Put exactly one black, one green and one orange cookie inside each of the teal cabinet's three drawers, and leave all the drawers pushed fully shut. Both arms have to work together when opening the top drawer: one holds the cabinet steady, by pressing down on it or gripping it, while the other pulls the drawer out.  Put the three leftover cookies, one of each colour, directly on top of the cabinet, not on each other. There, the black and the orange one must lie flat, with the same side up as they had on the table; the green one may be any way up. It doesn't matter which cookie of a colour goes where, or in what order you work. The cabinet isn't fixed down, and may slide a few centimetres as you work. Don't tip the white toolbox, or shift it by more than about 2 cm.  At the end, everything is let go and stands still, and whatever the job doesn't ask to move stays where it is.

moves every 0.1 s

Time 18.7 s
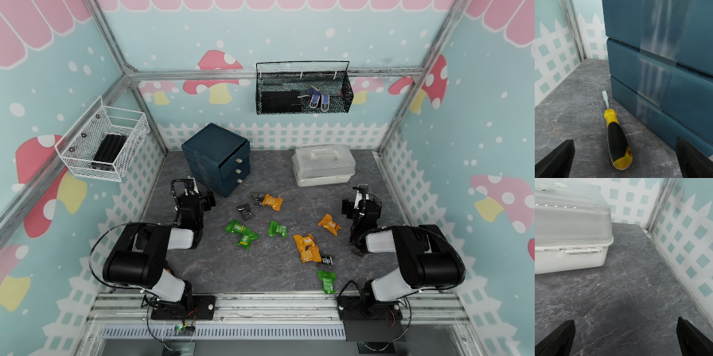C551 R596692379530534589595478476093 L428688384477529593597501524093

R480487504501493501495 L508480500493501498492
R460474508501487502495 L516460499485503497492
R441461512502481503491 L523438500480504495487
R434454515503478504494 L524437496474504495492
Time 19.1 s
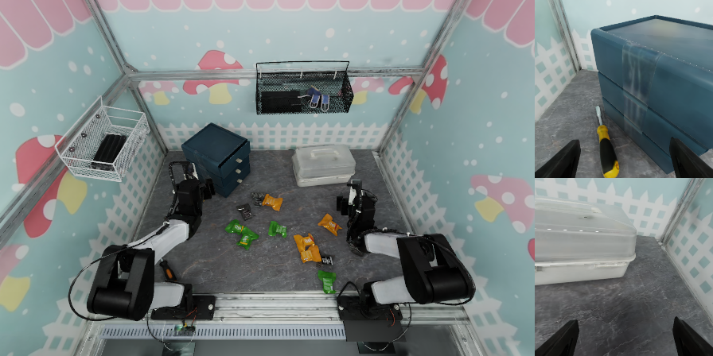C551 R584683382518531593597480488085 L434667387482531593598498520080

R435460513500478504491 L524461490464504496487
R435468510497478504494 L524481484457505497491
R434469509497477504491 L525486487455505498487
R432467509497477504494 L526484492456505498491
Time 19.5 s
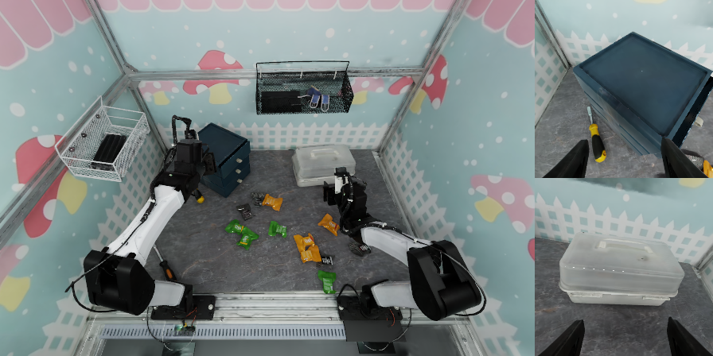C551 R564670386495530595598483511074 L442646391489555583599498515064

R439472507498479504491 L521499501464503499492
R446478506498481504494 L516515506472502499500
R452487506497483503500 L511528509477501500500
R462496504496487502500 L508524509483501500500
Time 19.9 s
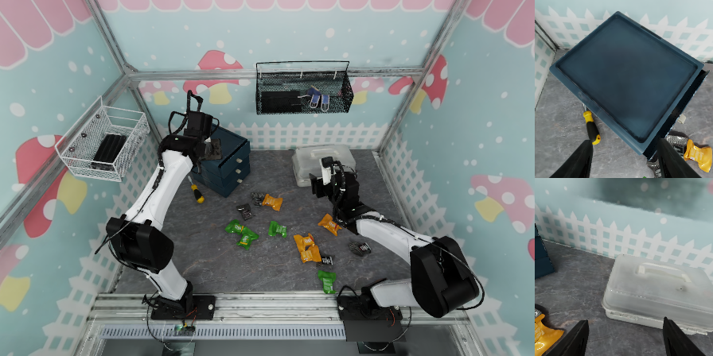C551 R548662389476528593595486529068 L448645398492573567599500512059

R460494505497487502494 L506515515490500500500
R457492505498486503494 L504510518495500500500
R451490508498485503500 L503507525
R459492506499487503500 L502508521
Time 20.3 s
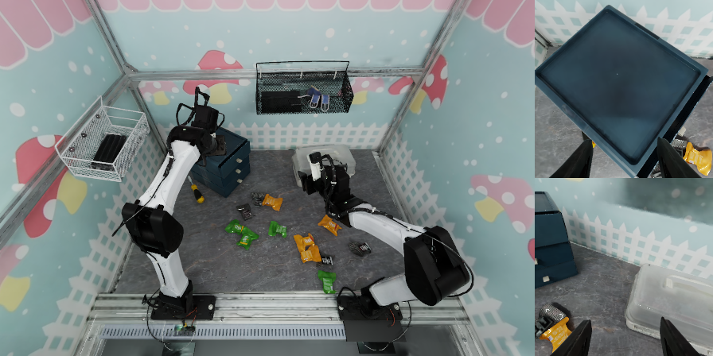C551 R536660391464529588591489541062 L450648404492577564599501511059

R458494505499487503493 L501508519
R457497505499486503493 L497506517
R450497507499484504500 L496503520
R458497505499486503500 L495504516
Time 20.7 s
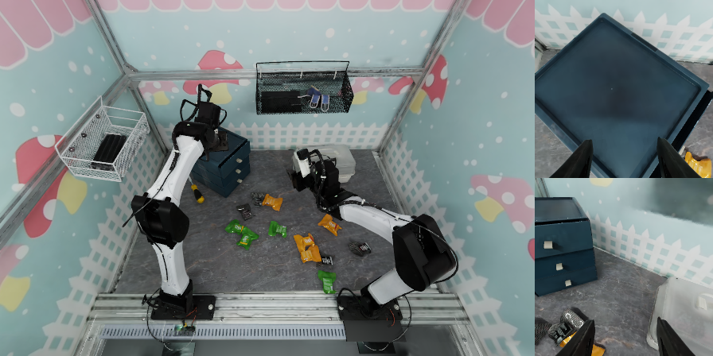C551 R524660393452530583585491552056 L451649410493577564599500511059

R457498505499486504494 L495509513
R455499505500486504494 L495512510
R449501506500485504500 L495512512
R457502504500487504500 L496510511
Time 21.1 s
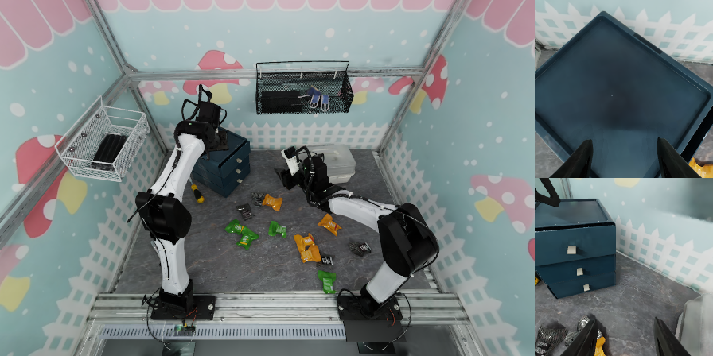C551 R512662395442531575578494563051 L450652413493578562599500512059

R457501504500487504494 L497510511
R456499505501486505494 L497510509
R450500507501485505500 L497512509
R457502504501487505500 L497514508
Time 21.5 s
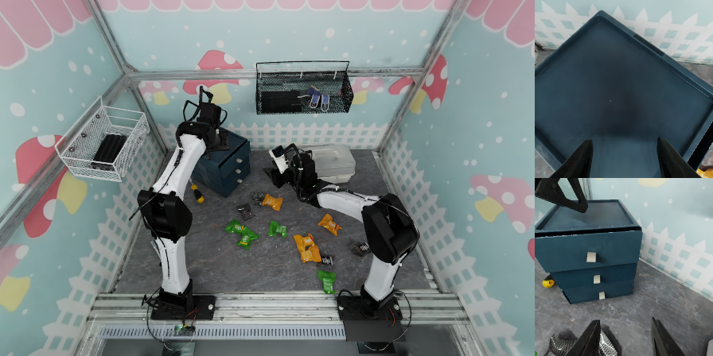C551 R500664398432530567570496572046 L450654415493578562599500511059

R461503502500488504494 L496514506
R465501501501489504494 L497509506
R466499503501490504500 L497508505
R469500501501490504500 L497507504
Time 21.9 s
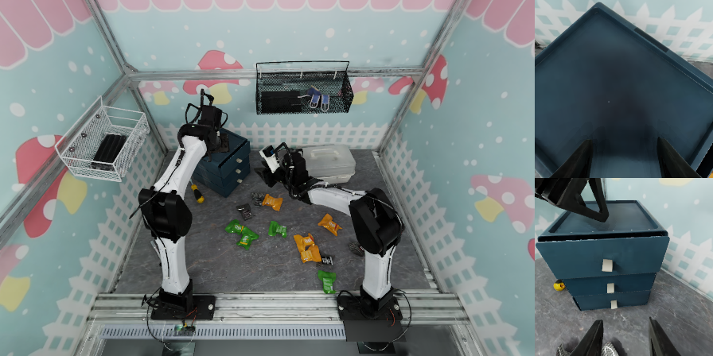C551 R491666399426529561563498578041 L450657416493578562599500511059

R474501500500492503500 L497506504
R478501500500493503500 L496506503
R480500500501494502500 L496506501
R482500500500494502500 L496507501
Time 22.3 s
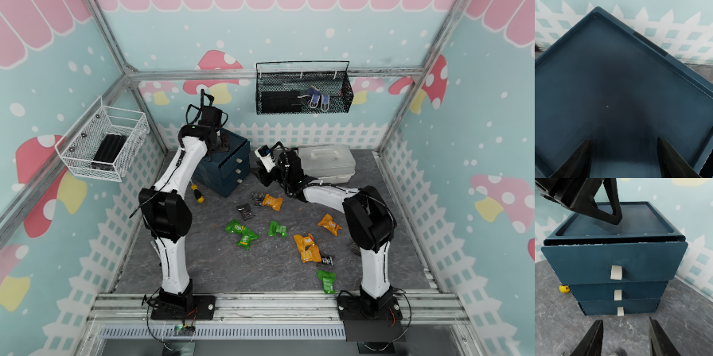C551 R487666400422528557559499581041 L450657417493577564599500511059

R485500499500496502500 L496510500
R489500498500497501500 L496513500
R491501497 L496516499
R491501498 L496515497496499501500
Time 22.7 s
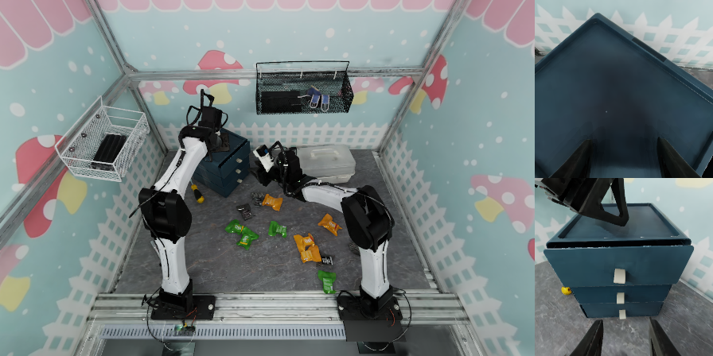C551 R485666400421527556558499582041 L451657418493575566599500511059

R492501498 L496516496495499501500
R492501498 L496516495495499501500
R493501498 L496516495495500501500
R495501499 L496516495495500501500
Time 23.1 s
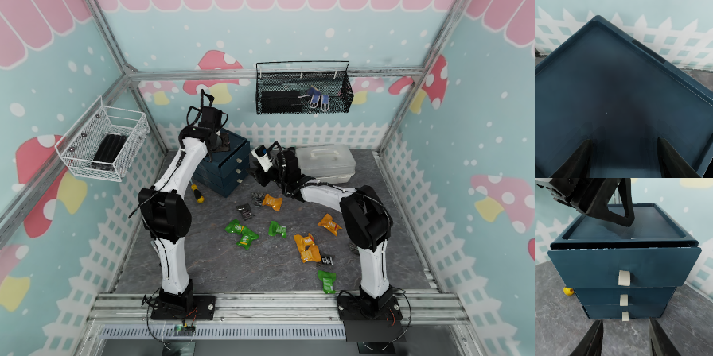C551 R484666399421527554556499583041 L451657418493574567599499511059

R498501500 L496516494494500501500
L496516494494499501500
L496515494494499501500
L496515494494500501500
L496515494494500501500
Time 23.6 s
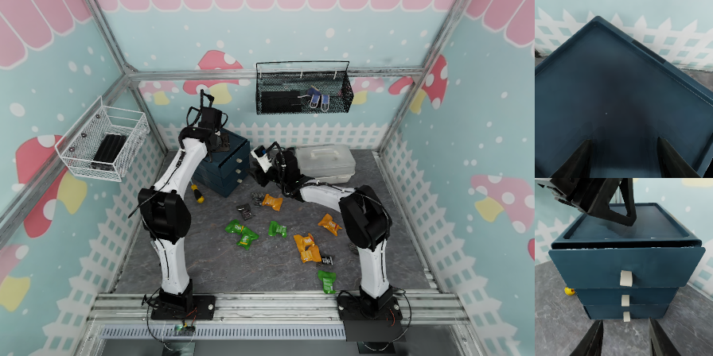C551 R483667399420527554556500583041 L450657418493574567599500511059

L496514495494500501500
L496513495494499501500
L496513495495499501500
L496513495495499501500
L496513495495499501500
L496513495494499500500
L497513495494499500500
L497513495494499500500
L496513495495499501500
L496513495495499501500
R492500506 L496513495495499501500
R484500512500499500500 L496514496494499501500
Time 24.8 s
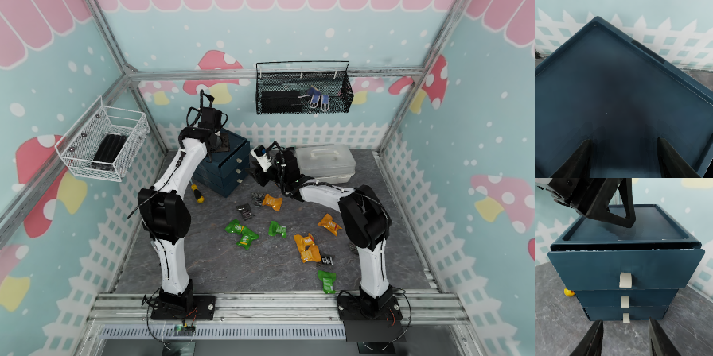C551 R482666401420526554556499583041 L450657418493574567599500510059

R478499515 L496514495494499501500
R477502513 L496514495494499501500
R479505508497499498500 L496515496494499501500
R482507507497499498500 L497515496494499500500
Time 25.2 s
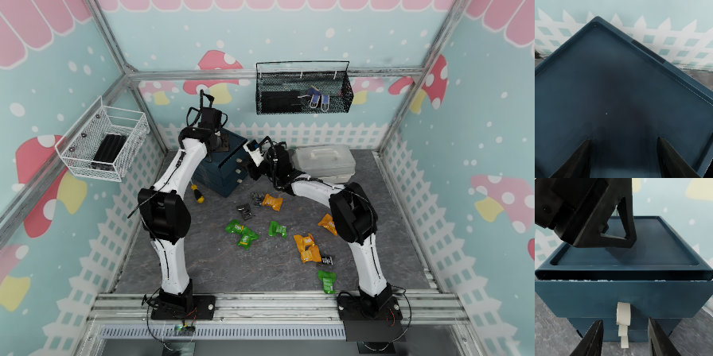C551 R475664406419523553555499584041 L450657418493574567599500510059

R485509507497500498500 L497515495494499500500
R486510507497501497500 L496515495494499501500
R490509504497501497500 L496515496494499501500
R495507501497501497500 L496515496494499501500
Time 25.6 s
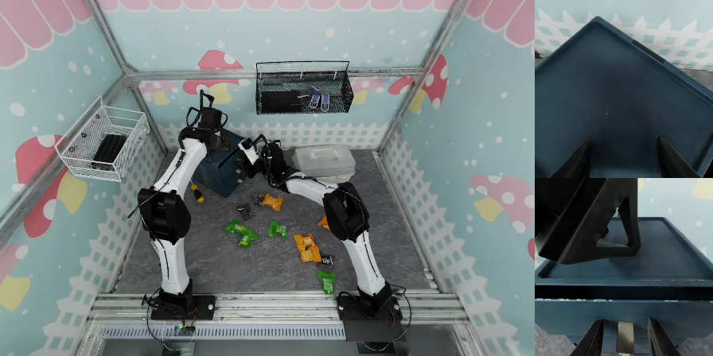C551 R470665408418524552554499584041 L450657418493574567599500510059

R499506499497501498500 L496515495494499501500
R501505499497501498500 L496515495494499501500
R501505500498501498500 L496515496494499501500
R500505499498501498500 L496515495494499501500
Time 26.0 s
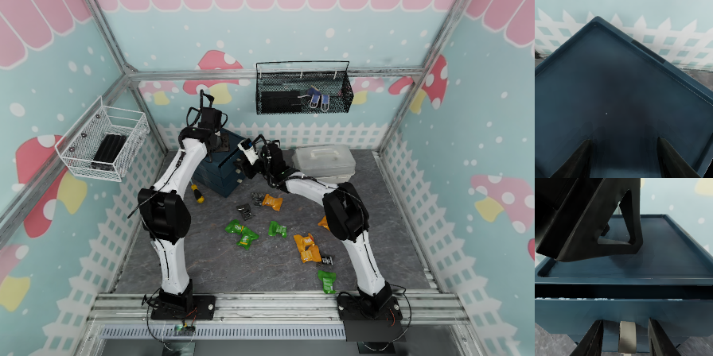C551 R470666408418525552554500584041 L450657418493574567599500510059

R500504500498501498460 L496515495494499501500
R500502500499501499460 L496515495494499501500
R499501499500500499482 L496515496494499500500
R499501498500499500486 L497515496495499500500
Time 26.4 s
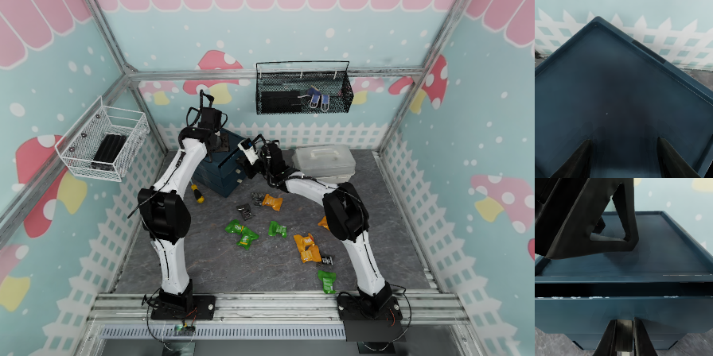C551 R471666409420526553555500583015 L450657418493574567599500510059

R499501498500499500486 L497515496495499501500
R499501499500499500486 L497515495494499501500
L497515496494499501500
L497515496494499500500
R505501495 L497515496494499500500
R511501491 L497515496494499501500
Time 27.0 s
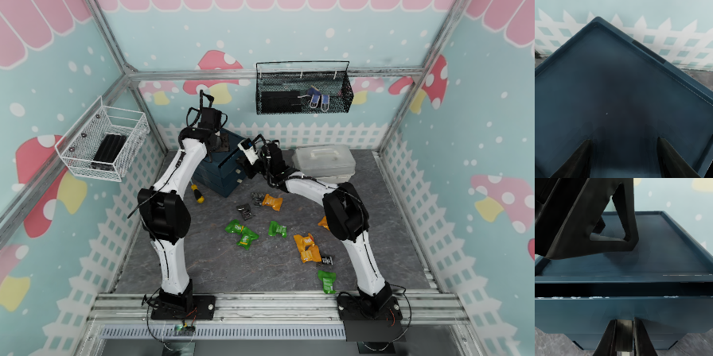C551 R471666409420526554555500583015 L450657418493574567599500510059

R523501483 L497515496494499501500
R535502476 L496515496494499501500
R529501479 L497515496494499500500
R530501478 L497515496494499500500
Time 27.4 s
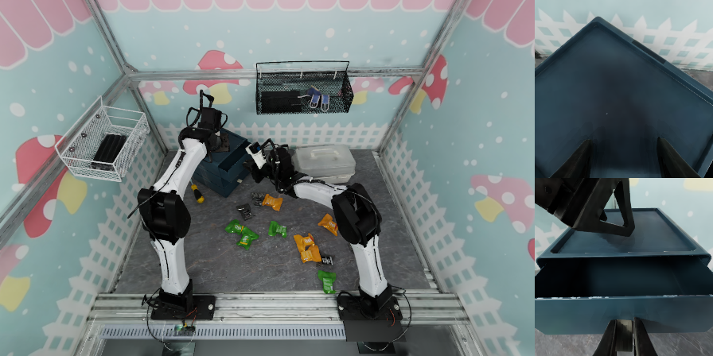C551 R479666403420525554556500583015 L450657418493574567599500510059

R533501477 L497515496494499501500
R532501478 L497515496494499501500
R534500477 L497515496494499501500
R535500476 L497515495494499501500
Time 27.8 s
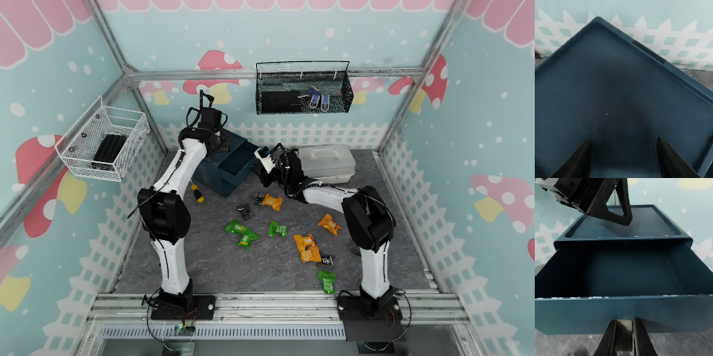C551 R487666398420525554556500583015 L450657418493574567599500510059

R532500477 L497515496494499501500
R529500478 L497515496494499500500
R528499479 L497515496494499500500
R527499479 L497515496494499500500
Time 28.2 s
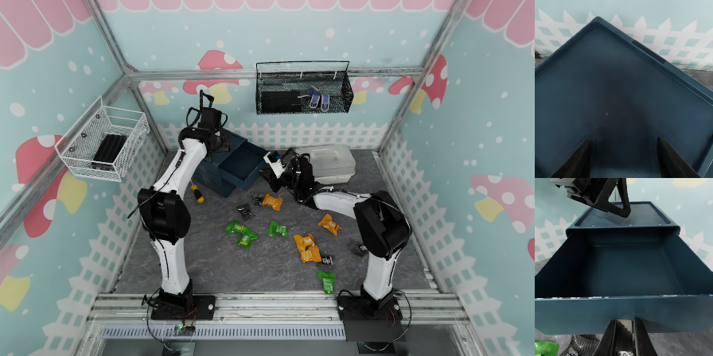C551 R495666392420526554556500583015 L450657418493574567599500510059

R525499480 L497515496494499501500
R517499485 L497515496494499501500
R511499489 L497515496494499501500
R507499492 L497515496494499501500
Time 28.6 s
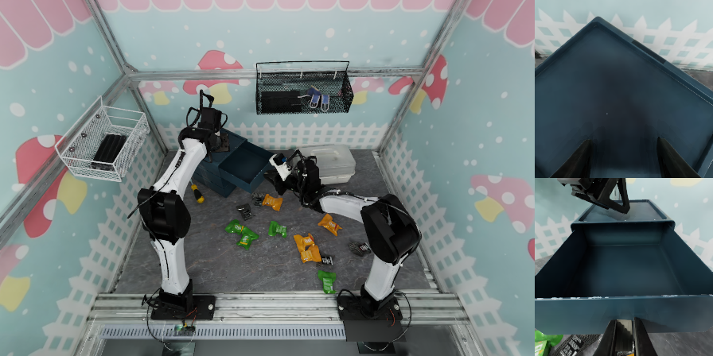C551 R499666390420526554556500583015 L450657418493574567599500510059

R506499493 L497515496494499501500
R506499492500498499532 L497504494494499500500
R506499492500498499532 L498492493494499500500
R505498494500498500526 L498492493495499500500
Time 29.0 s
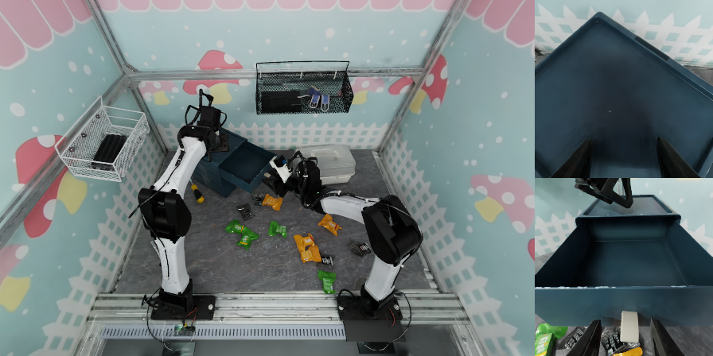C551 R500668388419528552554501584045 L449657417493577564599501511059

R511491495 L501486490
R516487495 L503481489
R518487493 L504476489
R511489495 L505476492
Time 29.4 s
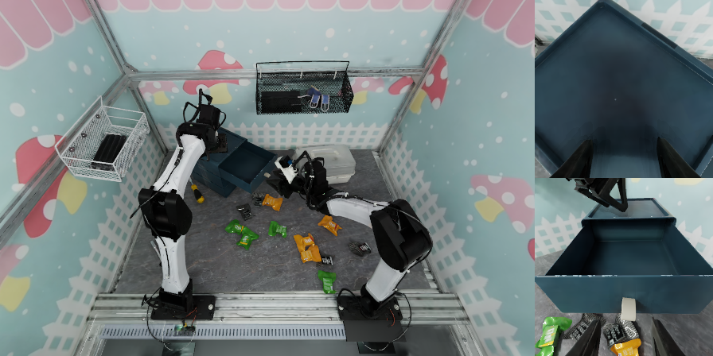C551 R504665385418526551553501585045 L448657414492580559599501512059

R509493496 L506474492505501500500
R508497497 L507473492506501500500
R509499497 L507471491507501500500
R509497498 L507470490507501500500
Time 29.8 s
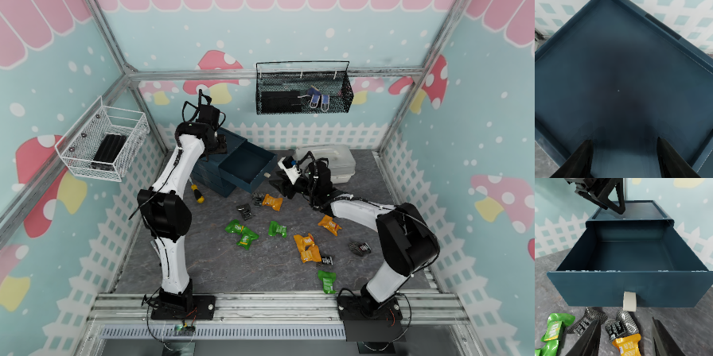C551 R507664383418526551553501585045 L448657412491582557599502513059

R509496498 L507469491508501500500
R509496498 L507468492508501500500
R508496498 L508467493509501500500
R505497500 L508468496510501500500
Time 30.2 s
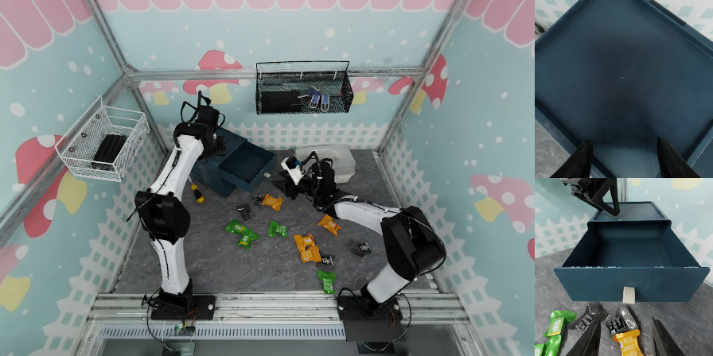C551 R509663382418526551553501585045 L448657409491583555599502513059

R503498501 L508468499511501500500
R502500502 L508467501511501500500
R502500502 L508467504511501500500
R502500503 L508467504511501500500
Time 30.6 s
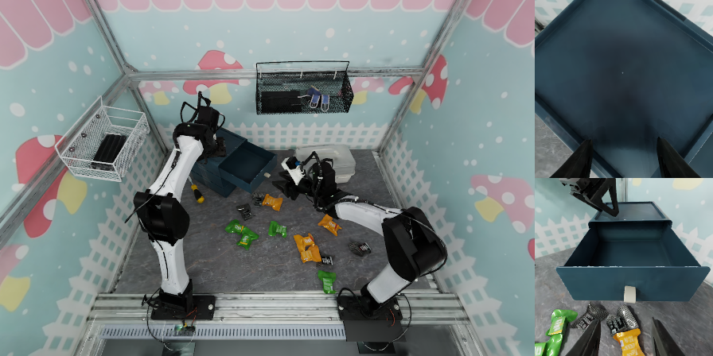C551 R509663381418526551553501585045 L448657407491583554599502513059

R502499503 L508467504511501500500
R502499503 L507468505511501499500
R502499503 L505469506511501499500
R501499503 L500471507511500499500
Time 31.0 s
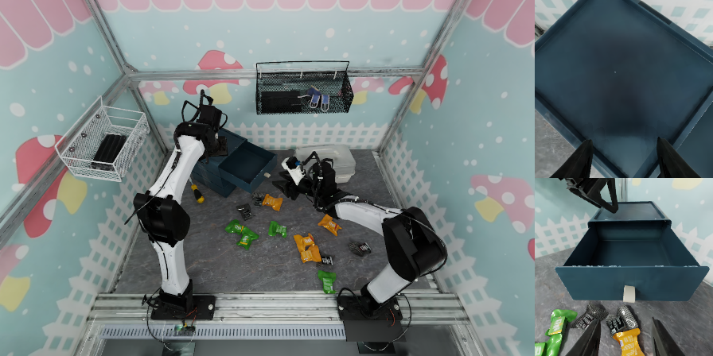C551 R509663382418526551553501585045 L450653407491582557599502512059

R501499502 L499479507509500499500
R501499502 L500489507506500499500
L500499506
L500504504
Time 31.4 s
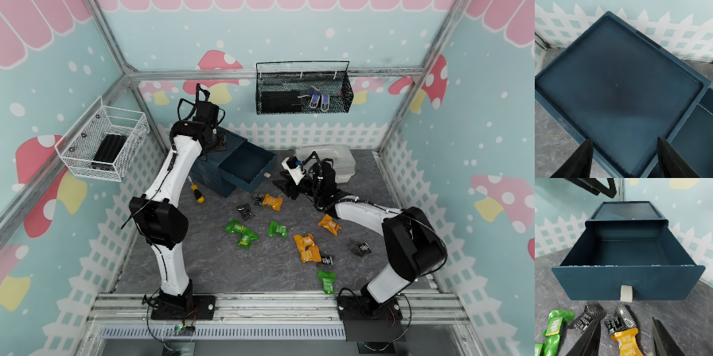C551 R510663382419526552554500584045 L450648408492577563599500512059

L500506502
L500507501
L501507500
L501507500
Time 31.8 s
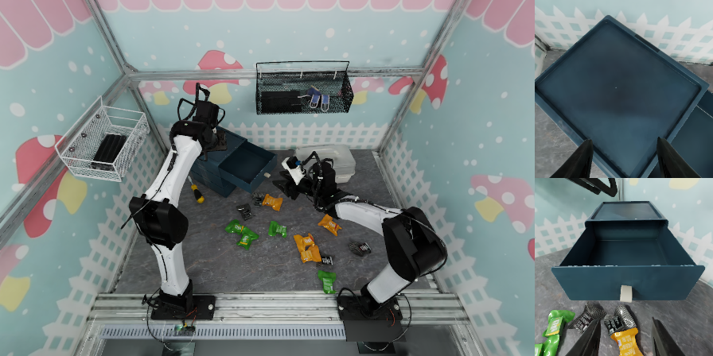C551 R510663382419526552554500584045 L450647409492576564599500512059

L501507499
L500507499
L500507499
L500505500
L501503500
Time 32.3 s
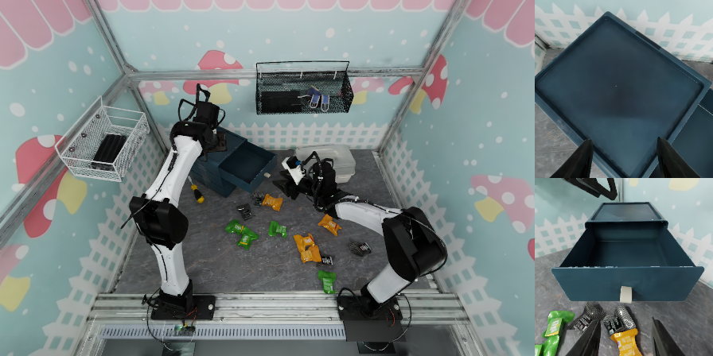C551 R510663382419526552554500584045 L450648408492577563599501512059

L501503500
L501503500
L500503500
L500503500
L500502500
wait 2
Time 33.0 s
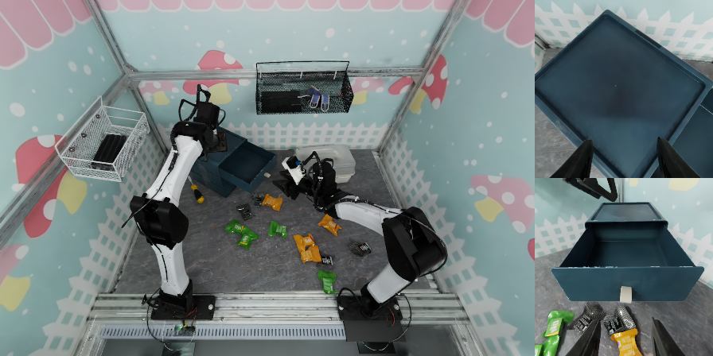C551 R510663382419526552554500584045 L450649409492577563599501512059

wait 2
R510504494498508497500 L504495490499502500500
R520508489497516495500 L508490481498503500500
R529511484495522494500 L511485473498505500500
R530513484494525493500 L513479466499506499500
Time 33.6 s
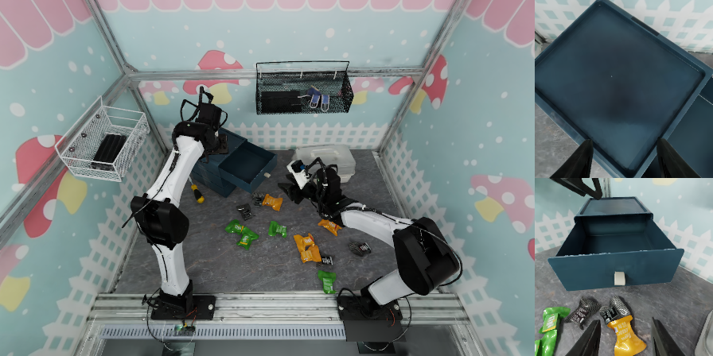C551 R516663378427529562565499576045 L452650405493580559600502509059

R531517486492527493500 L513477460500507499500
R534522487490529492500 L512478458501507499500
R536525487489530492500 L512484457500507499500
R538525486489530492500 L513488459500508499500
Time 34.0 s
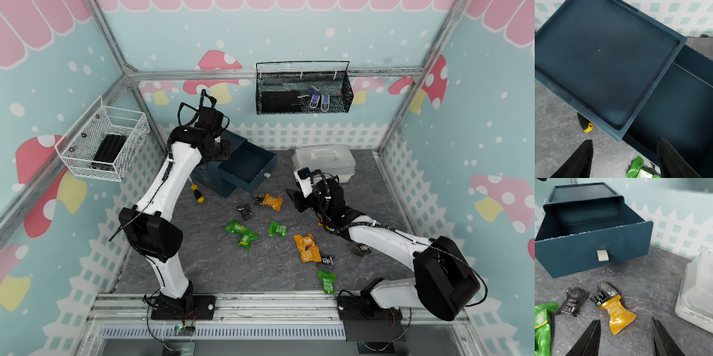C551 R524666373446536576582500558045 L456647393498581558600502502059

R539525485488530493500 L513496461499507499500
R541525484488530493500 L513502463500507499500
R541525483488531493505 L512505465500507499500
R542525482488531493505 L513505467501507498500
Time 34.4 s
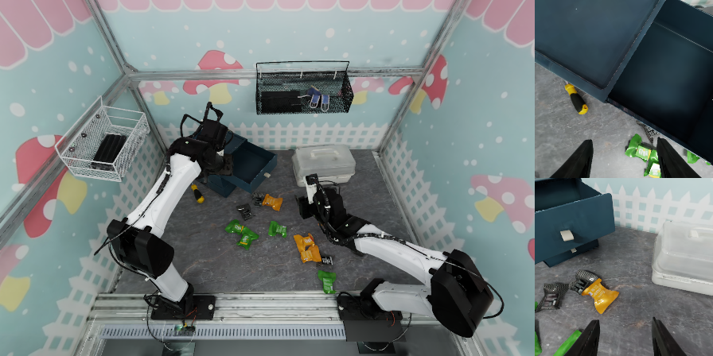C551 R533669368469545584594501534048 L460652381501585553600502494059

R542526481487531494500 L512505472503507498500
R544526480487531494500 L512507474503507498500
R544524478488531495500 L512510476504506498500
R543521478488530496500 L512511478504506497500
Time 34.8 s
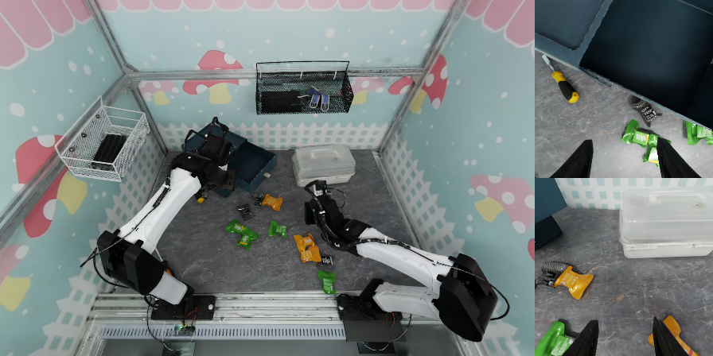C551 R543676363493555583600502508050 L463659371504587550599503486059

R543517478489530497500 L512512479504506497500
R542514478490530497500 L512512481504506497500
R541511478491530498500 L512512482504505497500
R540511477491530498500 L512514482504505497500
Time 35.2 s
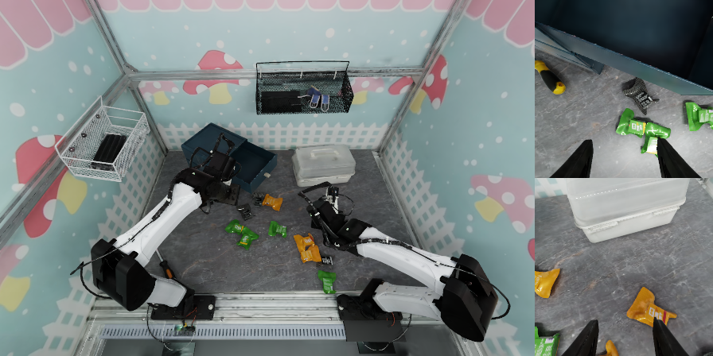C551 R554680357513563576598503480050 L466667363507588547598503480059

R541512476490530498505 L512515482504505497495
R541514475490529498505 L512515482504505497495
R542514475490529498500 L512515482504505496500
R543513474490529498500 L512515482504504496500
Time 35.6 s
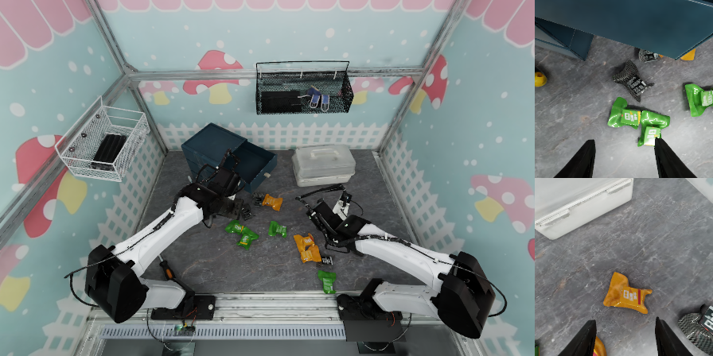C551 R563685351529571564589504455054 L469677355510589545596503472054

R543511475490529498500 L511516482503504496500
R541510474490529499500 L512516483503503496500
R539511474490528500500 L512516483503503496500
R537512472490527501500 L512517483503503496500
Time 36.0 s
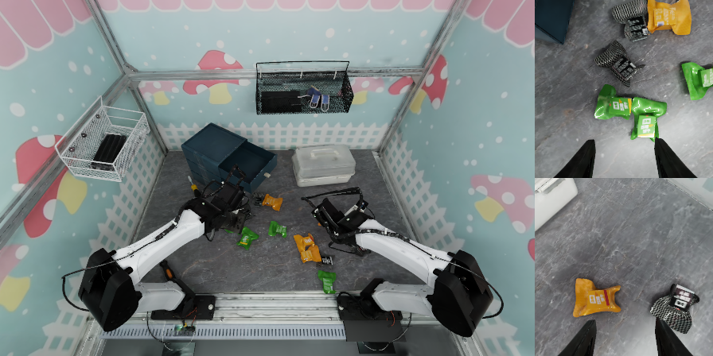C551 R574688346542576549572505431054 L472686347513590542594503466054

R527508478491519500500 L509507491504501496500
R525508478491516500500 L508506493504500496500
R523509478491515500500 L508504495504500496500
R523509478491515500500 L507507492503501497500
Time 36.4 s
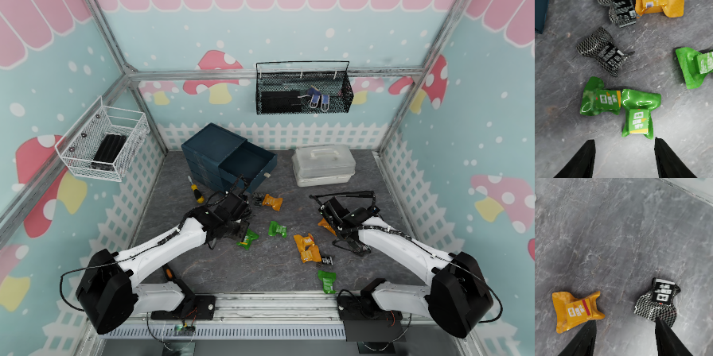C551 R581690342546580538557506418054 L474691343515590541592502462054

R519507480492510498500 L505502495503500497500
R517507480492508498500 L504500497504499497500
R517506480492507497500 L504499498504499497500
R517506481492508498500 L504500497503499497500
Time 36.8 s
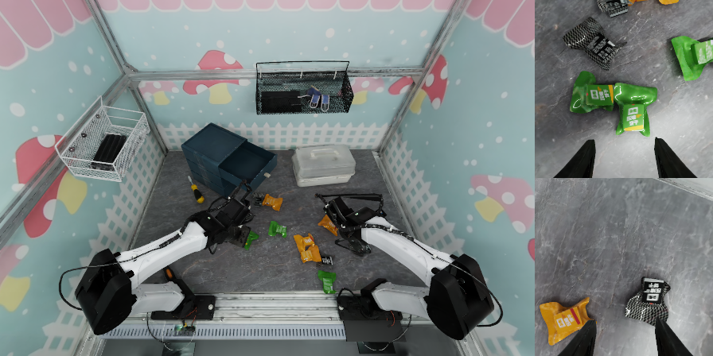C551 R584692340546583532549507413054 L475694340516590540592502460054

R516505481492507497500 L503500498503498498500
R515505482491506497500 L503500498503498497500
R515505481491506497500 L502501498503499498500
R515505481492506497500 L501501498503499498500
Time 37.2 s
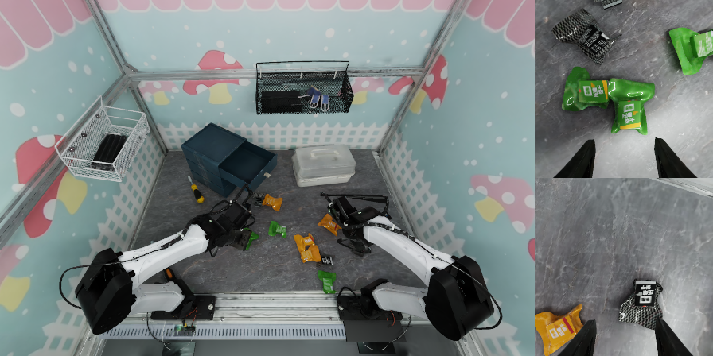C551 R587693338547584528542507409054 L476696338516591539591501459054

R513504482492504497500 L501498500504498498500
R510503484492502496500 L502495501504498497500
R508502486492501496500 L501493503504497497500
R507502486492500495500 L500493504504497498500
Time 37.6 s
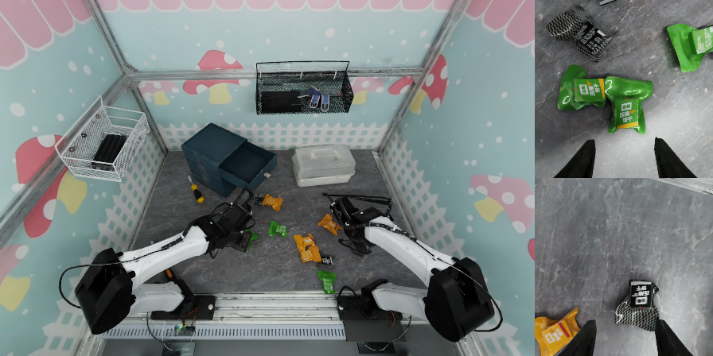C551 R588693338546585526539507408054 L476697338517590539591501458054

R507502487492500495500 L500493503504497498500
R508502487492499495500 L499493503504498498500
R507501488493500495500 L499495503503498498500
R506501491495499496500 L499497502
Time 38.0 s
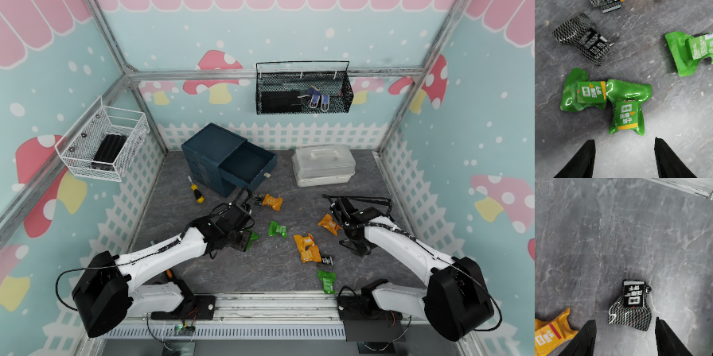C551 R589694335548585522539502408054 L477695338518589542591500459054

R504500494496499497500
R504500497
R502499499
hold
